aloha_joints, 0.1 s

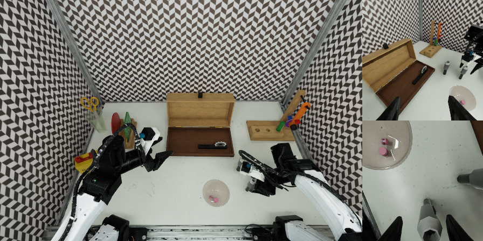R joints 3 60 39 -57 -23 -64, 181 -226 96, 15 40 -90, 94 -35 0, 57. L joints -20 44 45 -17 34 11, 236 125 305, 56 -79 -26, -82 -58 -1, 64. Camera -119 57 879, 63 1 -77, 0 -100 -2
[-0.344, 0.770, 0.780, -0.302, 0.585, 0.193, 0.68, 0.055, 1.046, 0.684, -1.000, -0.404, -1.110, 0.60]

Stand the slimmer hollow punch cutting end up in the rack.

[-0.344, 0.770, 0.780, -0.302, 0.585, 0.193, 0.68, 0.054, 1.048, 0.684, -0.984, -0.398, -1.094, 0.60]
